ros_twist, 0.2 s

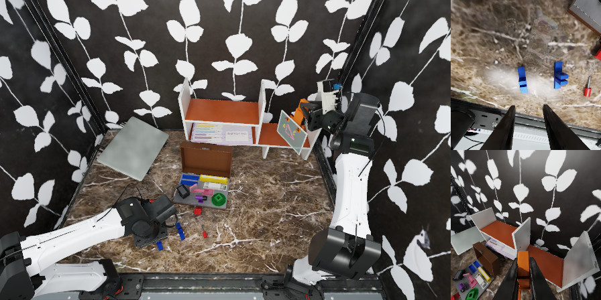R 435 -322 437, 88 44 -17, 45 -90 -1, 16. L 140 166 85, 15 1 -99, 34 -94 4, 44. Camera -131 -64 882, 65 -1 -76, 0 -100 2

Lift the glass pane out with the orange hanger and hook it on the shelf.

right_twist: {linear: {x: 0.070, y: -0.095, z: 0.007}, angular: {x: 0.00, y: 0.02, z: -0.35}}
right_gripper: {position: 0.000}
left_twist: {linear: {x: 0.026, y: 0.021, z: -0.027}, angular: {x: 0.02, y: 0.28, z: 0.26}}
left_gripper: {position: 0.044}
